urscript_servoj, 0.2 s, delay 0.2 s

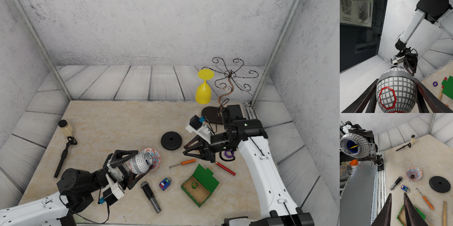R joints 8 75 80 -79 -60 -55, 214 -132 312, 3 87 -48, 95 -18 -26, 24. L joints -53 56 22 60 22 51, 140 17 363, 20 -89 41, -37 -45 -81, 64. Camera -131 -80 895, 66 2 -75, 2 -100 -1
servoj([0.1319, 1.3147, 1.4014, -1.3848, -1.0385, -0.9512]) # right
rq_move(190) # right
servoj([-0.9182, 0.9779, 0.3858, 1.0408, 0.3798, 0.8968]) # left
rq_move(85) # left

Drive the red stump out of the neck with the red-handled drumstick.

servoj([-0.0365, 1.3067, 1.2437, -1.2728, -1.0133, -1.0874]) # right
rq_move(174) # right
servoj([-0.8933, 1.0011, 0.3703, 1.0558, 0.4031, 0.8866]) # left
rq_move(113) # left
